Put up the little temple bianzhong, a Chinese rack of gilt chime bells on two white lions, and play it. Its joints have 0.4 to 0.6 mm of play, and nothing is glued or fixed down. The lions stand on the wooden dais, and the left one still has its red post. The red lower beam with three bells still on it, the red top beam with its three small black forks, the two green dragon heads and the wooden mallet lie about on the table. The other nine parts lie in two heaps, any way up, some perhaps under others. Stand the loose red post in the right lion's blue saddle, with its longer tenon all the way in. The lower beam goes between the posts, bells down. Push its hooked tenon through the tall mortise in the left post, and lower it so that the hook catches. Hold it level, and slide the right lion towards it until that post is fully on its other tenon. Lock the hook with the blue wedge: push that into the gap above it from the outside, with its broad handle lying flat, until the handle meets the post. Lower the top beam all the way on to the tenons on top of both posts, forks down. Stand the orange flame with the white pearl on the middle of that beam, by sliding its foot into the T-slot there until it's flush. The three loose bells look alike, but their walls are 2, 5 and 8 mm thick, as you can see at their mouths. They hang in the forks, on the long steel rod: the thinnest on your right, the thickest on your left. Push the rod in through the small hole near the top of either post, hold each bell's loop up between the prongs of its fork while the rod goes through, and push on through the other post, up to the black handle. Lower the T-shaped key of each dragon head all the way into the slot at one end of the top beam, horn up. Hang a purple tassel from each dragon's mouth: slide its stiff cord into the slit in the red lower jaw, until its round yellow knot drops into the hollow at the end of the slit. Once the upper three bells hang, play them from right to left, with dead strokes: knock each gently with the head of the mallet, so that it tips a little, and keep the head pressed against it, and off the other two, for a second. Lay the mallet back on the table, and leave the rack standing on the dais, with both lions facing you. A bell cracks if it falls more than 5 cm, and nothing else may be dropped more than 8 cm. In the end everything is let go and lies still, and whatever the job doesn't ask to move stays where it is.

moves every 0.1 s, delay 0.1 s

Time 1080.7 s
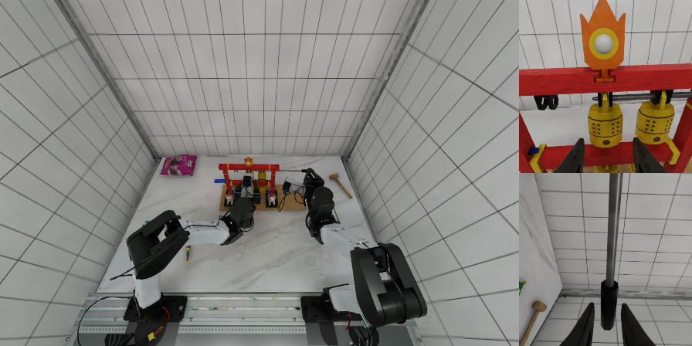C551 R548643371504500600499400500025 L485652366508503600600502492047

R502500500 L473542494476505510505
R506500501500496501500 L472552494472506510506
R511499502500491500500 L472559489469506510500
R514499502500486500500 L472562483467505509505
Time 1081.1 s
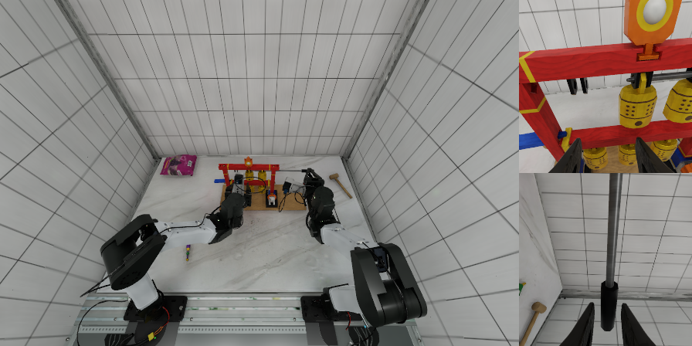C551 R551643371500500600499400500025 L475660365511527596599506487055

R512499501500483500500 L472561478466504507500
R505498501500480500500 L471558475466502506505
R501498501500478500500 L469557472466500505500
R500498501499478500500 L469554469466499504500
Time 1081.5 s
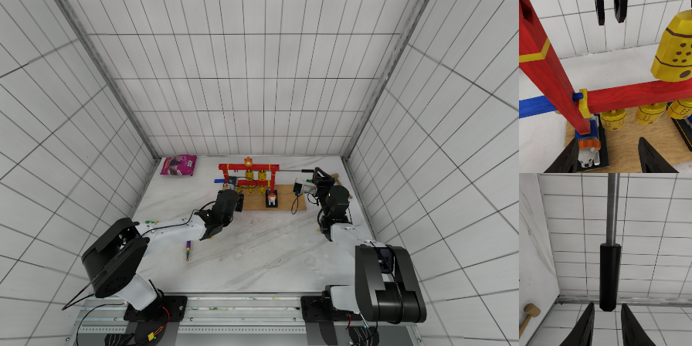C551 R557642372488500599499400500025 L468670361511550586598506484060

R501499501499478500500 L469549467466497503500
R497500499499483500500 L471542465466496502500
R494503498498488500500 L472535465467494502500
R492504497498492501500 L475526465469493501500
